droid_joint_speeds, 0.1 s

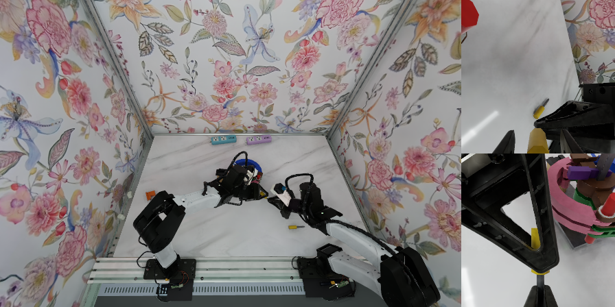R joints 22 60 23 1 -32 -21, 240 -111 116, 44 75 -50, 86 -50 0, 5. L joints -45 97 57 3 32 -47, 259 -75 135, 12 -85 -52, -29 -52 80, 36. Camera -128 70 892, 63 -1 -77, -1 -100 0

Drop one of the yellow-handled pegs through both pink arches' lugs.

[0.00, 0.00, 0.00, 0.00, 0.00, 0.00, 1.00, 0.01, 0.02, -0.01, 0.04, 0.00, -0.03, 0.67]
